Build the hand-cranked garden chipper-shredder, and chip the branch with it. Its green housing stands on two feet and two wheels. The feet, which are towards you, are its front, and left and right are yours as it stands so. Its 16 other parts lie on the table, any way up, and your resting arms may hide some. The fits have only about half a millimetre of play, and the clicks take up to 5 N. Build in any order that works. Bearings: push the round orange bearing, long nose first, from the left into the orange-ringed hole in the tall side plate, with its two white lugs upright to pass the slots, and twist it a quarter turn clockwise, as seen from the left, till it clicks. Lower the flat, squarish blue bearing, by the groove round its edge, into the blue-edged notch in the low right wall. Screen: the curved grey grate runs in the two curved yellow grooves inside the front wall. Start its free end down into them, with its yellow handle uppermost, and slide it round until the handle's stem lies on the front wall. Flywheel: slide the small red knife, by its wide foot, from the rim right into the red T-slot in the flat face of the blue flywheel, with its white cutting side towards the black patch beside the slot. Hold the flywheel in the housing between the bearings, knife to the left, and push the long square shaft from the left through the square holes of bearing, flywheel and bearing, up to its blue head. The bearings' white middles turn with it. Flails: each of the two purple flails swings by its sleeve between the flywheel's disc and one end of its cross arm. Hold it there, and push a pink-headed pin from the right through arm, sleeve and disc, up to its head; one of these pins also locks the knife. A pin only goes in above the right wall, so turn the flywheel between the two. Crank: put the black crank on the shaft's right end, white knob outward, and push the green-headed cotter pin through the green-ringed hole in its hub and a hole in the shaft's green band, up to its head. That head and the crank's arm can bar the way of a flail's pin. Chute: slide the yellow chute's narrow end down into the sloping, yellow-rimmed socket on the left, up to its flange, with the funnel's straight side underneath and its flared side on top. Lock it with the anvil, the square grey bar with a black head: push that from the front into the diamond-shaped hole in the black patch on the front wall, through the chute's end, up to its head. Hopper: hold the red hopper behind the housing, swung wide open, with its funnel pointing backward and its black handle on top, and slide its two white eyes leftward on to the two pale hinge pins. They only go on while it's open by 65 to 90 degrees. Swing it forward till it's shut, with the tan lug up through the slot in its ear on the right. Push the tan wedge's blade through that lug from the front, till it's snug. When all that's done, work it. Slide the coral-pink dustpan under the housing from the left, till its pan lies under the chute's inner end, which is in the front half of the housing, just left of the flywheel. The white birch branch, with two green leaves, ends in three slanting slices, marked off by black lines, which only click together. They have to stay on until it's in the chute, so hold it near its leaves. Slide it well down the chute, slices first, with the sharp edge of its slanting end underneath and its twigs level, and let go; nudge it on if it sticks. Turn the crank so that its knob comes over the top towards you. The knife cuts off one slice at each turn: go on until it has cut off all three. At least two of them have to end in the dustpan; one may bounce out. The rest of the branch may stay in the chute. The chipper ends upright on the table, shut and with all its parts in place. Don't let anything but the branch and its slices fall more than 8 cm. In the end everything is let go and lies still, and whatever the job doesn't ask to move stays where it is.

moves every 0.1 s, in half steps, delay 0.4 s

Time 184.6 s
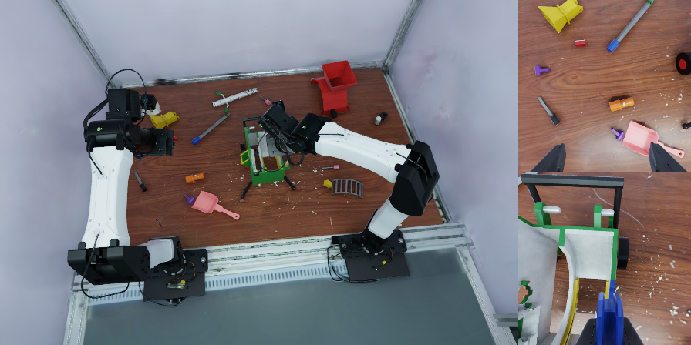C563 R516698376487584552598503520014 L433675363503588548600500494062

R505536507500504496490
R505530507500504496490
R504526504500504496490
R506526505501504494490
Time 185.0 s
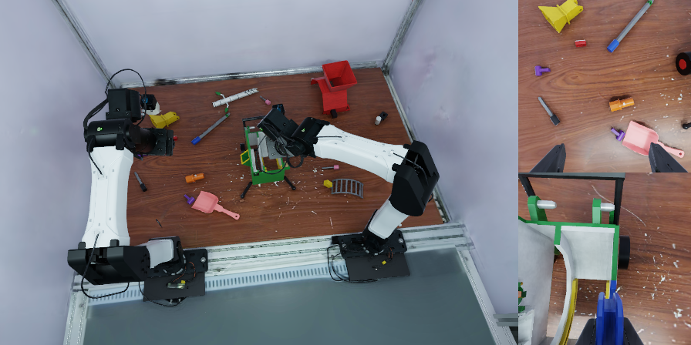C563 R516701376487584552598503520014 L433675363503588548600500494062

R508526503499504494490
R508524503499504494490
R504518502
R502516502
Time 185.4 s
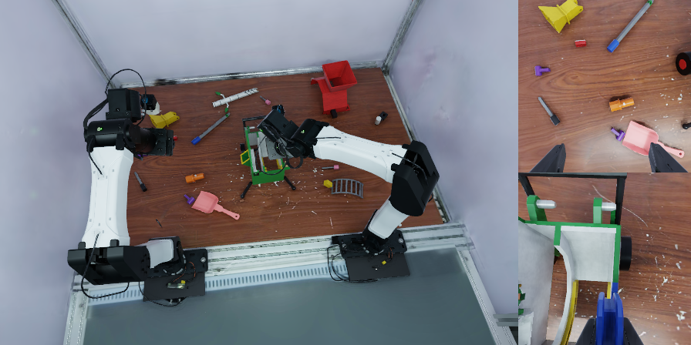C563 R516702376487584553598503519014 L433675363503588548600500494062

R502514502
R502510500
hold
hold
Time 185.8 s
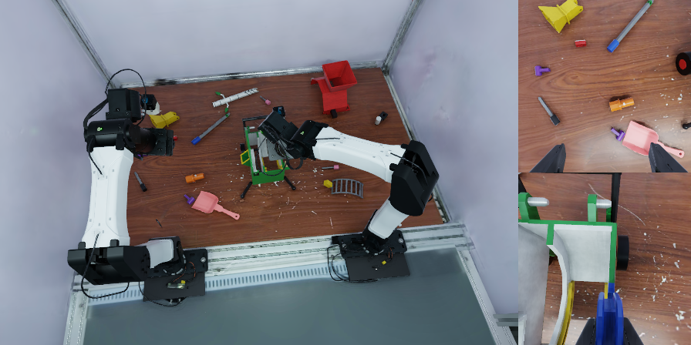C563 R517703376488584553598502518014 L433675363503588548600500494062

hold
hold
R502500502506502499490
R502502502510504499490
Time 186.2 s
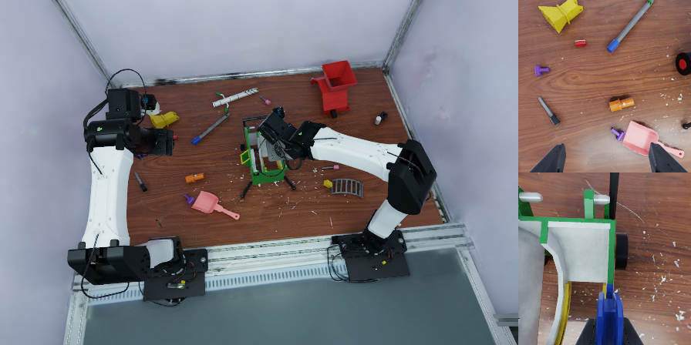C563 R517704377490584553598501518014 L433675363503588548600500494062

R502502502510504499490
R500498502508502501490
R500494502
R500494500
R500494498
R500494498
